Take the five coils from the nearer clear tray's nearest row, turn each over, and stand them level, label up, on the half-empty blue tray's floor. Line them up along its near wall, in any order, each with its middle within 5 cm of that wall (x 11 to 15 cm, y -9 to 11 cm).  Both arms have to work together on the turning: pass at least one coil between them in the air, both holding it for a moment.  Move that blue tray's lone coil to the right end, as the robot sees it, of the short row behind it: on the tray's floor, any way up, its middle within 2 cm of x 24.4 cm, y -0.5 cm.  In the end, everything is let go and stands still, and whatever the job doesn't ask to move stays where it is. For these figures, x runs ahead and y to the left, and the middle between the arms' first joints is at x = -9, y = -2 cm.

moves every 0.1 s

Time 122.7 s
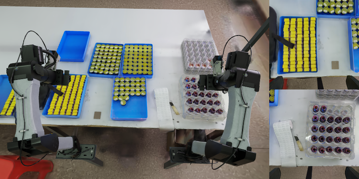C560 R586658348500588547600501497092 L410657357502588547600501495092

R500506499498500500460 L506504500498500500468
R500512499496500500460 L512509500496500500468
R500520498493501500467 L523517501494500499485
R501524498491501500485 L529525500493498499500
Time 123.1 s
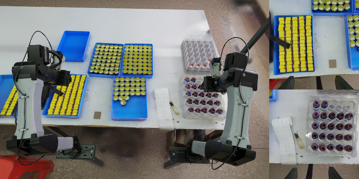C560 R586662347500591542600502497042 L416660357504590544600500491061

R501525499491501500493 L529526501493497499500
R500525500492501500500 L528525502494495500500
R499525500492501500500 L529525503495494500500
R499525500493501499500 L531527503495494500500
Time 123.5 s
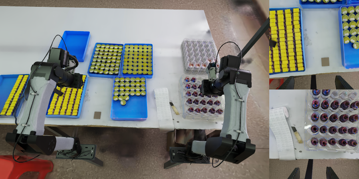C560 R586671346499595531600502496039 L428668357505593537599499489061

R499516502495501499500 L519519502496494500500
R499516501495501499500 L519519502496494500500
R499518501494501499500 L523520503497495500500
R499524500492501500500 L531526503495496500500
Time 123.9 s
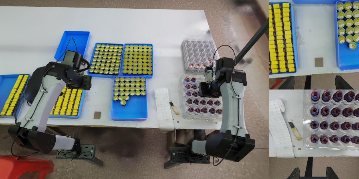C560 R586678345499597524600502495039 L436675357505594533600498490061

R499527501492501500500 L532529502494496500500
R499527501493501500500 L532529502494495500500
R499526500493501499500 L532528502495495500500
R499525500493501499500 L533527502495495500500
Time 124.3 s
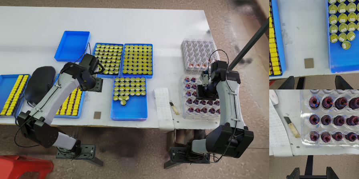C560 R586687344499599514600502494039 L448684358505596526599497490061

R499526501493501499500 L533528502495495500500
R499526501493501499500 L533528502494495500500
R499526500493501499500 L532529502494495500500
R499526500493501499500 L534528502495496500500
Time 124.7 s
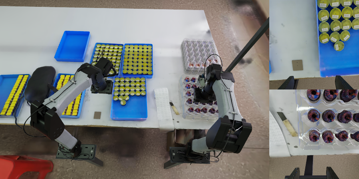C560 R585696343499600505600502493039 L460693359504598519600497492061

R499526500493501499500 L535526502495496499500
R499524501495501499500 L536524502495496499500
R499521501496500499500 L538523504496496498500
R499519501 L541520507497497496500
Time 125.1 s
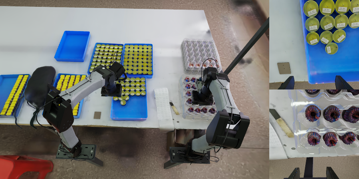C560 R585704343498600499600502492039 L470704358502599512600499493061

R499516502 L538522506497497496500
R498514501 L533522505496497496500
R498511502 L528520504496497497500
R498507502 L521511504498498497500
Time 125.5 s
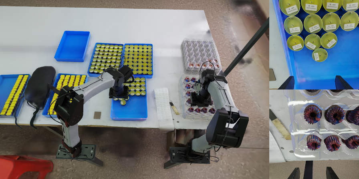C560 R585708343498600498600501492039 L478713359502600506600498494061

R499506502 L516509504500498496500
R499506503 L513509504501498496500
R499507503 L510512503
R499506502 L505515499
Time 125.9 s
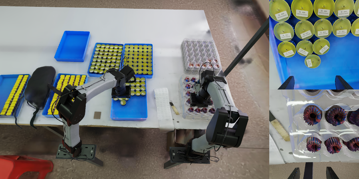C560 R585710343498600498600501492039 L481715361506599508600495495061

R499505502 L503516496
R499505502 L502516496
R499505503 L502515496
R499505502 L501515496
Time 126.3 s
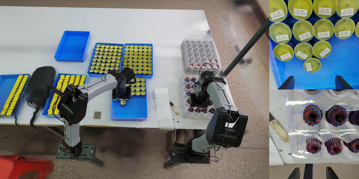C560 R585711343498600498600501492039 L482718361506599508600495495061

R499504503 L501514496
R499504502 L502513496
R499503503 L502510497
R499502502 L502508497
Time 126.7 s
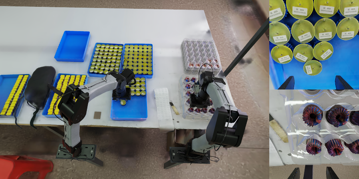C560 R585712342498600498600501492039 L481720361506600508600495495061

R499502503 L502507497
R499502503 L502506497
R499501502 L502506497
L501505497
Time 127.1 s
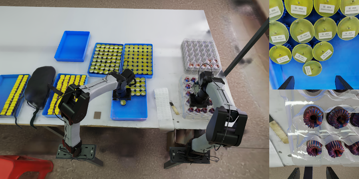C560 R585712343499600498600501492039 L482721360505600507600495495061

L501504498
hold
hold
hold
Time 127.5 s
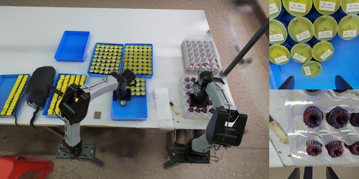C560 R585712343499600498600500492039 L482722360506600507600495496061

hold
L499507500498501502500
L499514500496501503500
L499517500496501504500
L501508502498501502500
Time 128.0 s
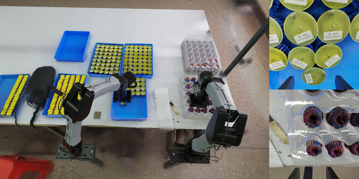C560 R585712343499600498600500492039 L481728359502600502600499496061

L502502503499501501500
L502500503
L502502503499501501500
L502502503
